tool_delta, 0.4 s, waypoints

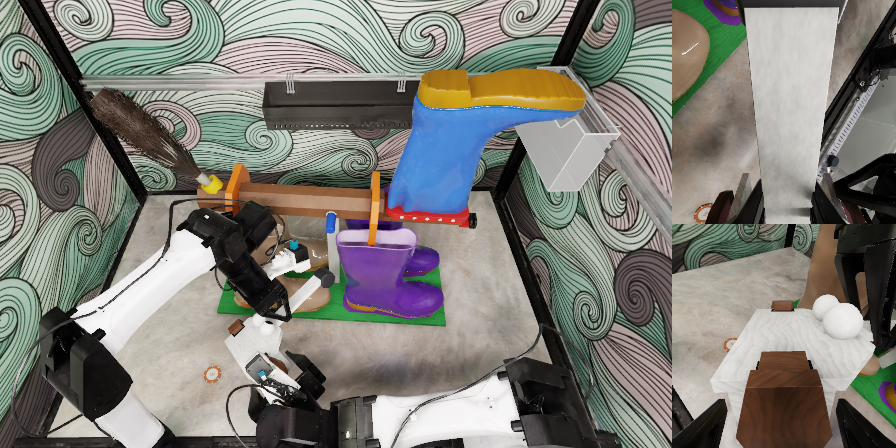R -124 712 239, -54 45 71, 71 -19 67, 81. L -116 687 349, 46 87 -20, 56 -45 -69, 30. Camera 888, -1 77 64, 100 1 0

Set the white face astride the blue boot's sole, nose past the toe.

R501499507502500500494 L500500500500500500470
